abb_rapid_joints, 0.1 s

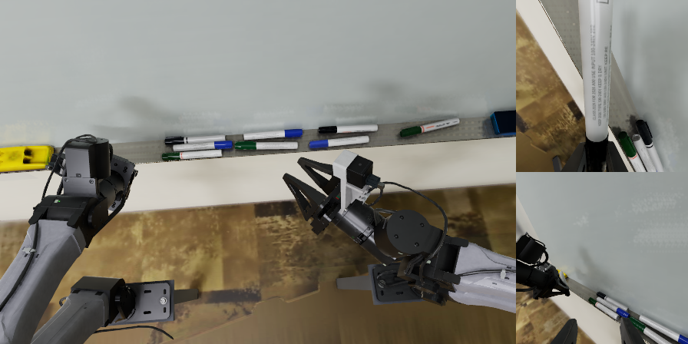R joints 63 47 16 32 19 14, 186 -50 242, 71 70 -1, 68 -69 -26, 37. L joints -8 62 30 -25 -5 -71, 266 294 73, 54 2 -84, 76 -44 48, 17. Camera 16 21 811, 29 -1 -96, -7 -100 -1
T_ROB_R: MoveAbsJ [63.4,46.9,15.8,31.8,19.2,14.5], vmax, fine, tool0;
T_ROB_R: g_MoveTo 37.2;
T_ROB_L: MoveAbsJ [-7.8,61.8,29.5,-24.8,-4.8,-70.8], vmax, fine, tool0;
T_ROB_L: g_MoveTo 17.4;

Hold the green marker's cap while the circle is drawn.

T_ROB_R: g_MoveTo 38.1;
T_ROB_L: MoveAbsJ [-2.6,72.6,35.4,-21.8,0.9,-86.9], vmax, fine, tool0;
T_ROB_L: g_MoveTo 0.0;
